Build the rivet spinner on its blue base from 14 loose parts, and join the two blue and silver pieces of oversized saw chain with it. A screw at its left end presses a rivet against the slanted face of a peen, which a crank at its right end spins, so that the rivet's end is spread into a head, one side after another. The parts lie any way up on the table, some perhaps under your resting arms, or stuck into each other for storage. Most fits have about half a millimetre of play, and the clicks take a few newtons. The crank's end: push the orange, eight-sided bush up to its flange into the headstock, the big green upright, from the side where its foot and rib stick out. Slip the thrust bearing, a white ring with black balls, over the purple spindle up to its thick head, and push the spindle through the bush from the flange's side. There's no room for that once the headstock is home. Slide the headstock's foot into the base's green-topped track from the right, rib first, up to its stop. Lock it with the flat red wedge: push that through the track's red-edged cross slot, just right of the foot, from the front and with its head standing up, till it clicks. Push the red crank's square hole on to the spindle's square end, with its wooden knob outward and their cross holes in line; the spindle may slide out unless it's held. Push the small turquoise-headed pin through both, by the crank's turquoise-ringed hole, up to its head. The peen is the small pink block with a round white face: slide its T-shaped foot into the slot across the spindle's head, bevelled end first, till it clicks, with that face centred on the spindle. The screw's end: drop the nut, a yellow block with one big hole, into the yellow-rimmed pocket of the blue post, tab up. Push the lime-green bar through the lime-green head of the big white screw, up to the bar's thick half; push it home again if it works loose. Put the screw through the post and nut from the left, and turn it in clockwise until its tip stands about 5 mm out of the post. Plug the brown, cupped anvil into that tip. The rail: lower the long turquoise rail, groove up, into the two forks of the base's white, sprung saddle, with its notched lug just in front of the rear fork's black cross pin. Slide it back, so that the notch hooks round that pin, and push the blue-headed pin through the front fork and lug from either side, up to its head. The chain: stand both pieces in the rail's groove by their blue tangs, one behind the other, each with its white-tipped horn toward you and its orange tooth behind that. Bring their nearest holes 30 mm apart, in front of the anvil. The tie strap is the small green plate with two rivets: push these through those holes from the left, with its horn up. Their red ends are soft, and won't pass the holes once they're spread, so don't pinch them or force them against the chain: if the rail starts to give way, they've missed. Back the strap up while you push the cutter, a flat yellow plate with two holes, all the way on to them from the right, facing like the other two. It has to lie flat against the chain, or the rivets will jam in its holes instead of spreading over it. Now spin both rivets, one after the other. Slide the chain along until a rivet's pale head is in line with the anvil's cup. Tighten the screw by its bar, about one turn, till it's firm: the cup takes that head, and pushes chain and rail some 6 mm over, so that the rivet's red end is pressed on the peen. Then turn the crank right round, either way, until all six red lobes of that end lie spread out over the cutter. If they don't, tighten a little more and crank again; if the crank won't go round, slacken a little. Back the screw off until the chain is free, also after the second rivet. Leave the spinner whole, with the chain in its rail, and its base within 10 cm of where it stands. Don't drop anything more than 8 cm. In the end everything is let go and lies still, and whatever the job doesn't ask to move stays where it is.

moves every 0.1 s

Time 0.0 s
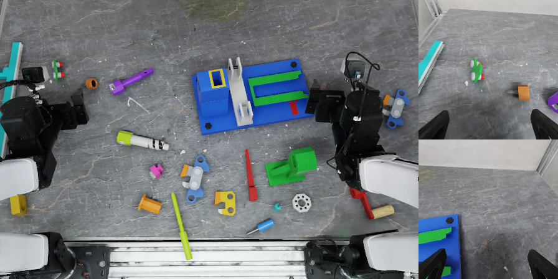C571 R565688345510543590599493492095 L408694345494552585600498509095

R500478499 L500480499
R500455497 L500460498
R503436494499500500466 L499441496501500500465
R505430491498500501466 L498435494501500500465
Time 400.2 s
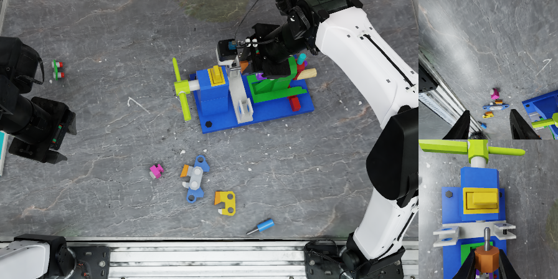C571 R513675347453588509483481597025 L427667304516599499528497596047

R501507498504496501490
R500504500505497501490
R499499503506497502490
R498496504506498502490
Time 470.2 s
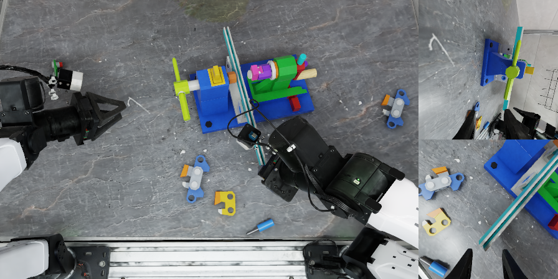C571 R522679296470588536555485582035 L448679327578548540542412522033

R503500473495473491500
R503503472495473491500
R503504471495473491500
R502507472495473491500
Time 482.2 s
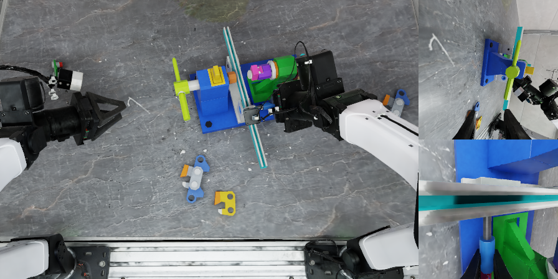C571 R531695336467585541481452585014 L448679327578548540542412522033

R500498502
R500498502
R500498502
hold
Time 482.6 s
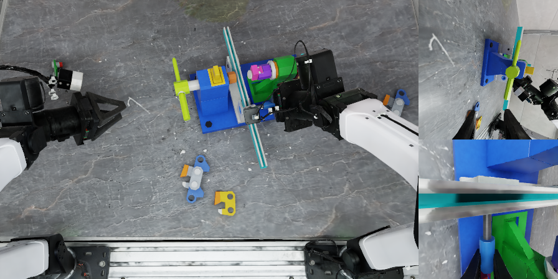C571 R531695336468585541481452585014 L448679327578548540542412522033

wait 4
R498500499
R496500499
R496500499
R496500499
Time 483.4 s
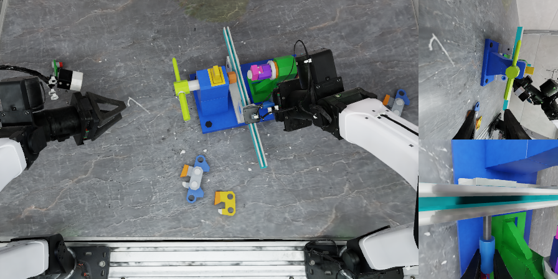C571 R530694336468585541481451585014 L448679327578548540542412522033

R497500500
R498500500
hold
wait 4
R496499500500500500508
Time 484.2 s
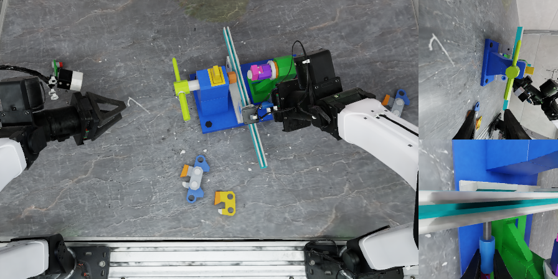C571 R530695336468585541481452585014 L448679327578548540542412522033

R494499499
R492499499
R493500498
R492500498
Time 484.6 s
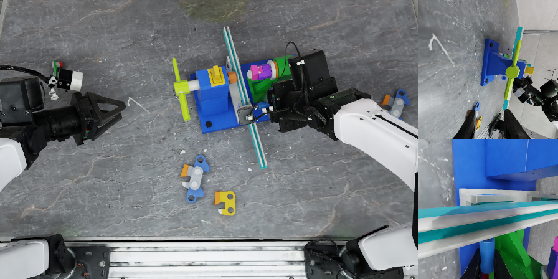C571 R527694335468585541481452585015 L448679327578548540542412522033

R493500499
R492500499
R491500498
R492500498
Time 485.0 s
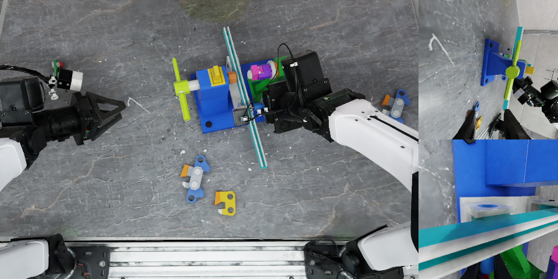C571 R525694335468585541481452585015 L448679327578548540542412522033

R492500498
R492500498
R492500498
R494500499
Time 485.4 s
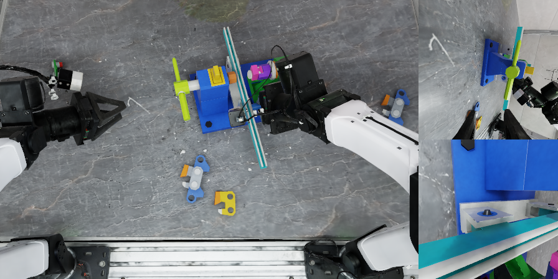C571 R523694335469585542481452585015 L448679327578548540542412522033

R495500499
R495500499
R494500499
R495500499
R495500499
R495500499
R495500499
R498499500
R500499500500500500500
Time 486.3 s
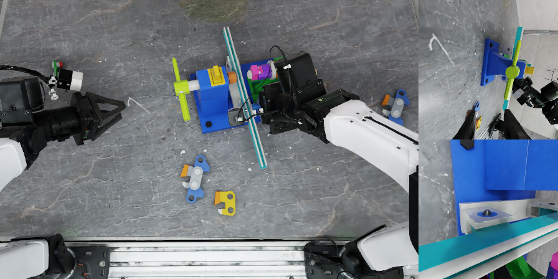C571 R523694335470586542482452586015 L448680327578548540542412522033

R500499500500500500523
R500499500500500500523
R502499501500500500514
R506499502
